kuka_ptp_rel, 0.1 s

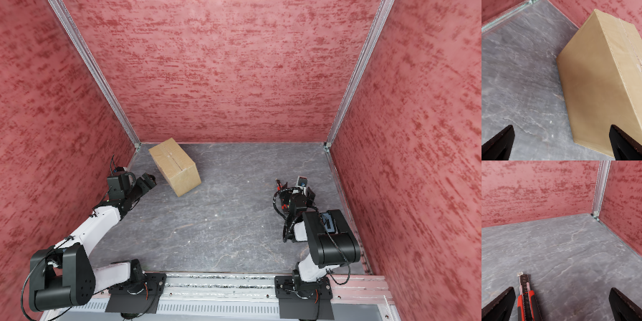R joints 5 90 15 61 18 7, 369 -325 106, 94 -23 -23, -25 -97 -4, 93. L joints 8 69 37 -5 4 -33, 355 347 144, 79 6 -60, 41 -79 45, 93. Camera -134 -109 878, 65 4 -76, 3 -100 -3

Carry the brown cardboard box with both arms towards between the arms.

R: PTP_REL {A1 1.62, A2 0.20, A3 1.83, A4 -2.91, A5 -0.12, A6 2.30}
R: GRIP(89.0)
L: PTP_REL {A1 0.29, A2 0.44, A3 -0.44, A4 1.34, A5 0.55, A6 -1.47}
L: GRIP(89.0)
